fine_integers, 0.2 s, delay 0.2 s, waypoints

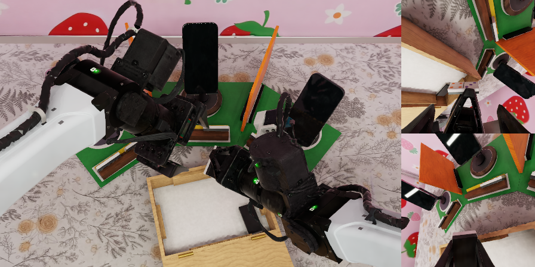R 350 -28 123, 67 51 -53, -2 -71 -71, 27. L 351 23 168, 16 -49 -86, 81 -44 40, 76. Camera 6 7 759, 53 0 -85, 0 -100 0
35026,-2826,12262,-22321,3835,-8528,2675,35067,2307,16815,22904,12472,-1348,7600

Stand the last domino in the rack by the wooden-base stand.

35664,-2225,14918,-21251,3944,-9133,1608,35438,917,15585,22706,12355,-1630,7646
